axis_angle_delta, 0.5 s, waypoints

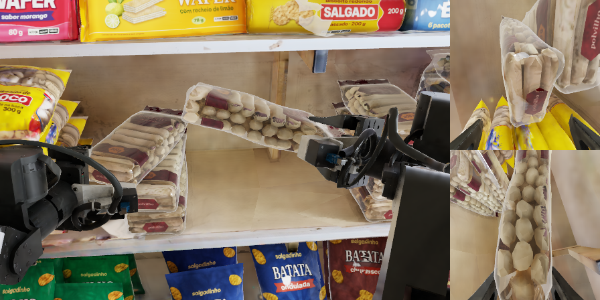R 278 -203 226, 77 63 -10, 29 -20 94, 50. L 323 161 144, 95 -22 -24, -23 6 -97, 91. Camera -249 -23 534, 85 -7 -52, -8 -100 0

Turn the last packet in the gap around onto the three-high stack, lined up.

right position: 0.0 0.0 0.0; rotation: 0.25 -0.04 0.97 0.1; gripper: 4.4
left position: 4.0 -1.0 -1.1; rotation: -0.51 0.60 -0.62 0.3; gripper: 9.2
